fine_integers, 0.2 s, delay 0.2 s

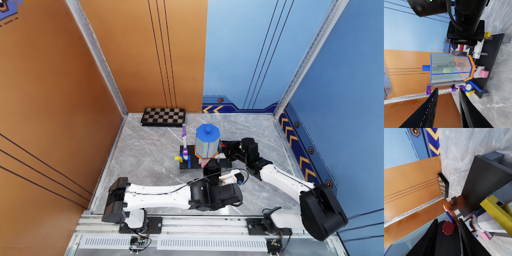R 356 -110 167, 73 53 -44, -50 -3 -87, 36. L 189 -29 275, 94 -12 -31, -32 -11 -94, 37. Camera -131 52 897, 64 1 -77, 1 -100 -1
35603,-10986,16725,-16787,11713,-4195,3642,18894,-2937,27487,-14962,14649,-12124,3706

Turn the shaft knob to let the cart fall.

35675,-10943,16981,-16757,11683,-4215,3144,18899,-2932,27467,-14953,14654,-12132,3612
